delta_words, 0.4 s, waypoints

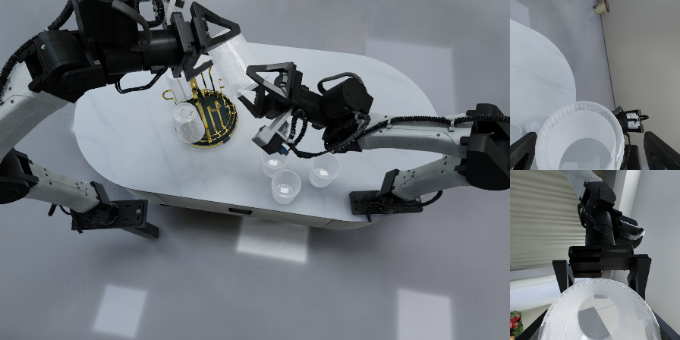R -27 445 333, -89 -46 9, 43 -88 -21, 77. L -62 407 383, 87 31 39, 42 -88 -24, 93. Camera 854, -1 94 35, 100 2 0

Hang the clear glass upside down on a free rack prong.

R right 0 close 7 L right 9 down 13 away 2 ccw 2 tipleft 1 close 14
